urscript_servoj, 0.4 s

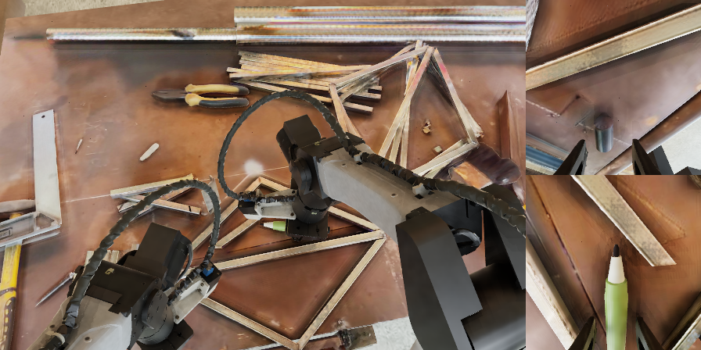R joints 4 104 63 -47 -6 -62, 315 -189 15, 3 11 -99, 91 -41 -2, 37. L joints -36 94 57 -55 -1 27, 213 76 33, -3 3 -100, -90 -44 1, 42. Camera 91 -43 702, 44 -15 -88, -33 -95 0
servoj([0.0702, 1.8072, 1.1012, -0.8224, -0.1127, -1.0765]) # right
rq_move(152) # right
servoj([-0.6325, 1.6490, 0.9970, -0.9574, -0.0142, 0.4790]) # left
rq_move(141) # left

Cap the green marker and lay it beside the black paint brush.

servoj([0.0703, 1.8101, 1.0778, -0.7803, -0.1172, -1.0762]) # right
rq_move(153) # right
servoj([-0.6278, 1.6705, 0.9533, -0.8778, -0.0042, 0.4850]) # left
rq_move(144) # left
